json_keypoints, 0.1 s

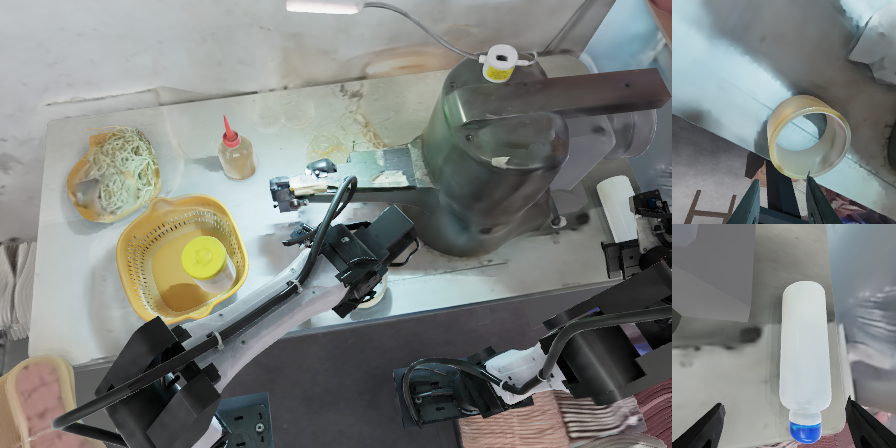R 192 -549 85, 65 -24 -72, -1 -95 31, 86. L 188 -49 93, 16 -8 -98, 59 -79 16, 30. Camera -18 17 874, 38 -7 -92, -16 -99 1
{"right": {"points": [114.3, -520.4, 171.2, 193.1, -498.8, 68.6, 191.8, -599.6, 101.0]}, "left": {"points": [169.1, -39.9, 211.2, 202.9, -69.2, 97.1, 173.1, -29.6, 89.1]}}

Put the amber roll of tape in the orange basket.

{"right": {"points": [122.3, -534.6, 177.9, 202.1, -519.0, 75.0, 197.8, -618.4, 111.0]}, "left": {"points": [169.3, -39.8, 211.3, 203.0, -68.9, 97.1, 173.4, -29.6, 89.3]}}
